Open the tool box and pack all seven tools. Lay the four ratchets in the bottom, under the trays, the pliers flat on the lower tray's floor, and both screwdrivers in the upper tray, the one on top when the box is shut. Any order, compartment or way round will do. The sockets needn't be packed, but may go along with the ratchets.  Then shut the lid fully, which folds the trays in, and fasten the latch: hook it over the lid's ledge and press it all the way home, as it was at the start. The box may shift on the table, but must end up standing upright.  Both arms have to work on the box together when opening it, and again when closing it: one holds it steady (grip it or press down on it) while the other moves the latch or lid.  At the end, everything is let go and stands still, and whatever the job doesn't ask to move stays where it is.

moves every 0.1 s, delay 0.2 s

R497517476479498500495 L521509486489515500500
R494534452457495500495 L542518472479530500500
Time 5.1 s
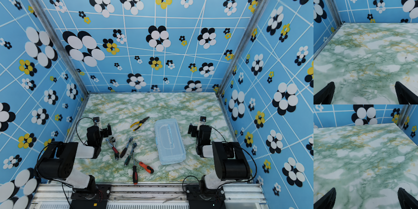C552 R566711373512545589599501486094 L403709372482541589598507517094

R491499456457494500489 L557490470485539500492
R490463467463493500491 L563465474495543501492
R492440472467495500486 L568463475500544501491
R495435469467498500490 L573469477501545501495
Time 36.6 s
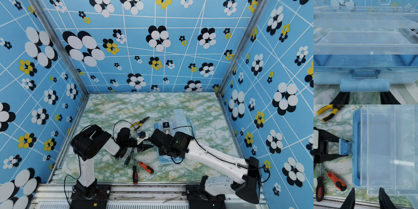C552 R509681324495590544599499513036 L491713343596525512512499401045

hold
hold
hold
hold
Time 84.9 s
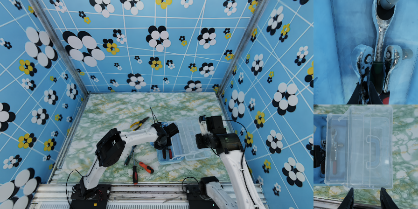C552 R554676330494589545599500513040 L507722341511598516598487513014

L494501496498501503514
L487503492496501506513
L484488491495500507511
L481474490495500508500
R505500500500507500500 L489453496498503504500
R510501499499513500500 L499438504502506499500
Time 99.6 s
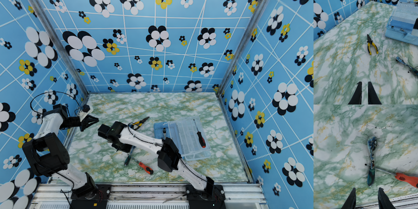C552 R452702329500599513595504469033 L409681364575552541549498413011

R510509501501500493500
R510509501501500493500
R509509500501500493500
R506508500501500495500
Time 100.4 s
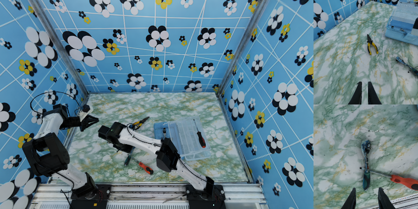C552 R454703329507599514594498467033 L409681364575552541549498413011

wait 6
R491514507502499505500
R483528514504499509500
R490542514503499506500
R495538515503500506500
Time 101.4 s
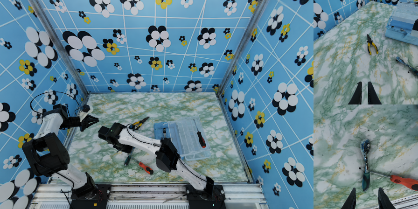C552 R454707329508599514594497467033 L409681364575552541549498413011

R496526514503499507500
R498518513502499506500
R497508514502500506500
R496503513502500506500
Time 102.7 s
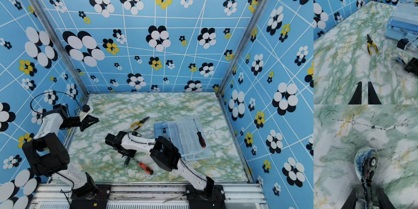C552 R455727331508599514595497468033 L409681364575552541549498413011

R504502505500501500468
R506502504499501499487
R506502502499500499491
R506502501499500499491
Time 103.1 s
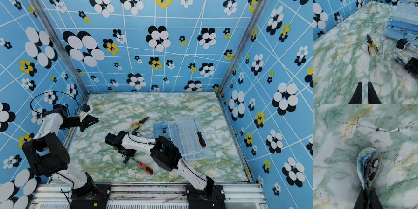C552 R454727332506599515595500468010 L409681364575552541549498413011

R505502501499501499491
R505502501
R505502501
R505502501
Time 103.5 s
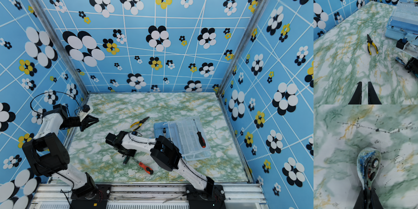C552 R455727332505599515595500469010 L409681364575552541549498413011

R505502501
R505502501
R505502501
R505502500
R504502499
R504502499
R503502499
R515486493497500493491
R527471488494500488491
R518451491496499491491
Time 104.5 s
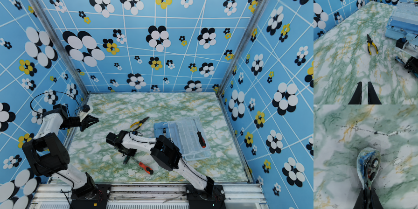C552 R455727333506599515595499468010 L409681364575552541549498413011

R498433497500498500491
R488425503503491507491
R492428503503485508491
R515439512502480505491
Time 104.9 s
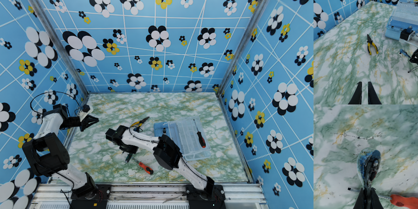C552 R459715333512599512594493467010 L409681364575552541549498413011

R529438524502478505491
R545438533503477507491
R552442536504476507491
R552456534505475507491
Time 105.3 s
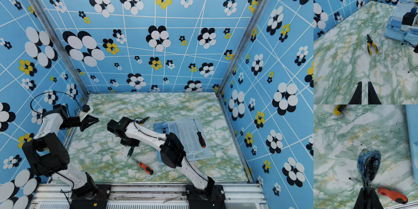C552 R467701340508599513598494483010 L409681364575552541549498413011

R544466535506475509491
R536481535507477510491
R532490536508479510491
R526501533509484510491
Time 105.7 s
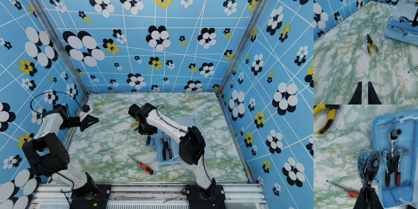C552 R488694349507599512600494497010 L409681364575552541549498413011

R520506532511489510491
R504515524511492510491
R491520518510493509491
R484523512509494508491
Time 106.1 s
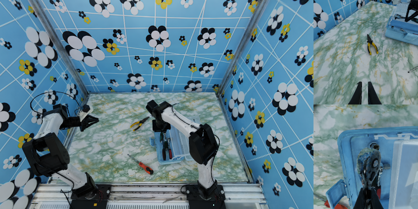C552 R505701356505599510600495506010 L409681364575552541549498413011

R482524509508495508491
R481520508507496507491
R479516508506497507491
R477510510506497506491
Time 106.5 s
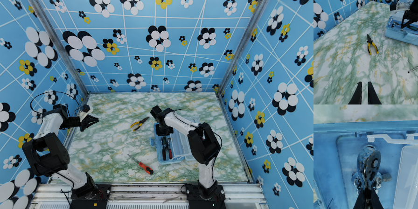C552 R509714355505599510600495508010 L409681364575552541549498413011

R479513506504497505491
R481514501501497504491
R483516498500497503491
R485515496499497502491
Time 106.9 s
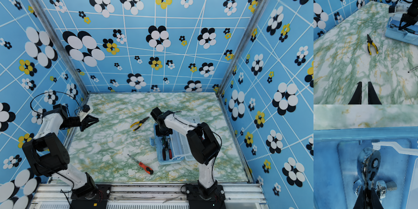C552 R507716358502599515600497509010 L409681364575552541549498413011

R486515495498498502491
R488514493497498501491
R489513493496498501491
R489513493496497501491
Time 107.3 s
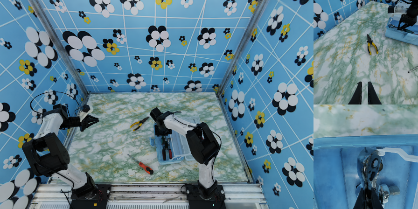C552 R506717359501598518600497509010 L409681364575552541549498413011

R489513492496497501491
R489513492496498501491
R489513493496498501491
R492506494496498501491
R494499495496498501491
R491498493496498503491
R486497492497497506491
R485500491497497507491
R484503491497497507491
R485506490496497507491
R485509490496497506491
R486511489495497506491
R486513489495497506491
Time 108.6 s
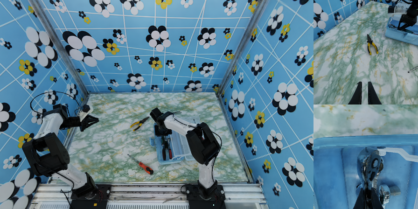C552 R506717359500598518600498509010 L409681364575552541549498413011

R486513489495497505491
R486512489494497505491
R486512489494497505491
R486512489494497505491
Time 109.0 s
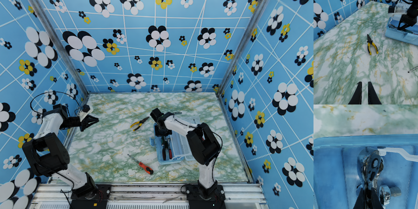C552 R506717359499598519600499509010 L409681364575552541549498413011

R486512489494497505491
R486512489494497505491
R486512489494497505491
R486512489494497505491
R487504488494497505491
R486497488494497505491
R486490487494497505491
R486483488495497505491
R487484489495497505491
R488485492497498504491
R486485499500498505491
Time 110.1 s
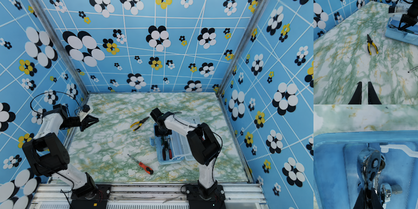C552 R505717357498599515600500510010 L409681364575552541549498413011

R484484504503498505491
R483484507504498506491
R483484508505498506491
R486493508505499505491
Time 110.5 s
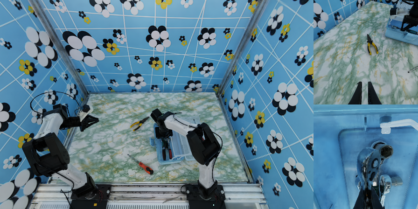C552 R506717354499600510600500510010 L409681364575552541549498413011

R489504505504499504491
R491510503503499503491
R494515501502499502491
R496517499
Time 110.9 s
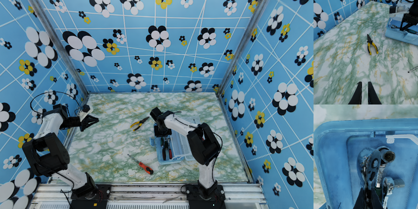C552 R504715356496599513599503510010 L409681364575552541549498413011

R496517499
R496514499
R497512499
R497510498
